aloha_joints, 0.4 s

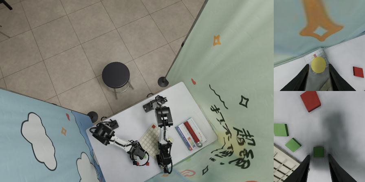R joints 32 94 51 -39 8 53, 256 -96 14, 17 -4 -98, -36 -93 -2, 46. L joints -20 111 61 6 0 0, 459 56 42, 67 -26 -70, -36 -93 0, 50. Camera 133 -10 1358, -22 11 -97, 46 89 0
[-0.357, 1.934, 1.058, 0.105, 0.002, 0.001, 0.53, 0.564, 1.643, 0.882, -0.685, 0.133, 0.922, 0.49]

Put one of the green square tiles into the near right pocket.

[-0.357, 1.934, 1.058, 0.105, 0.002, 0.001, 0.53, 0.564, 1.647, 0.887, -0.689, 0.133, 0.923, 0.46]
